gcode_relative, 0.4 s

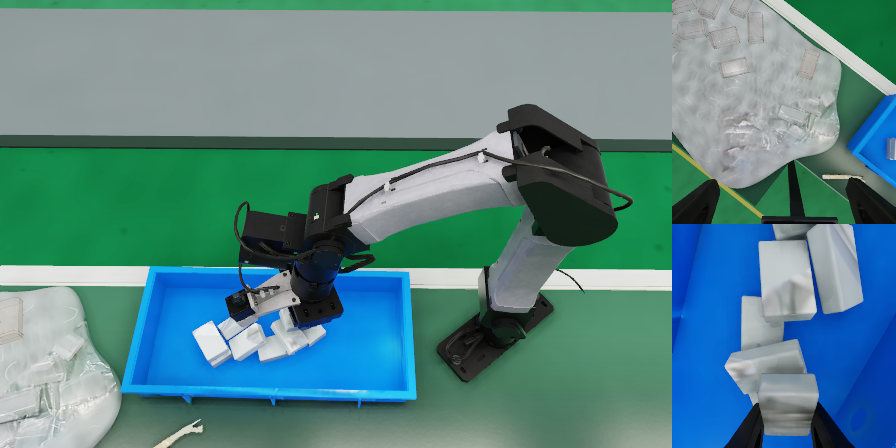R 186 -67 56, 5 21 -98, 96 -27 -1, 34. L 275 354 295, 44 0 -90, 1 -100 0, 92. Camera -88 72 800, 42 -32 -85, -60 -80 0

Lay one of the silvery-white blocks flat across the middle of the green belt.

T1 G91 G1 X-0.8 Y-69.1 Z44.5 A-1.5 B5.6 C-11.7 S23.5
